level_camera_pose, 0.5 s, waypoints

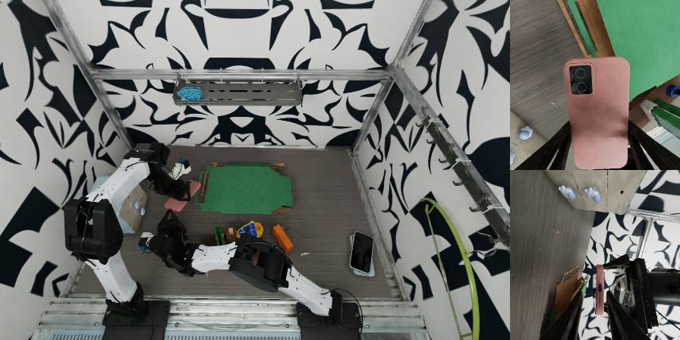R -291 780 406, -31 21 93, -21 -97 14, 32. L -274 776 485, 28 96 8, 88 -22 -42, 75. Camera 914, 1 78 62, 100 -1 0
R427695352469521593479403514032 L431694371528596508588478458075

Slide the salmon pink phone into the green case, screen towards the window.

R426694356467517593481403511032 L432694372528595509588478458034
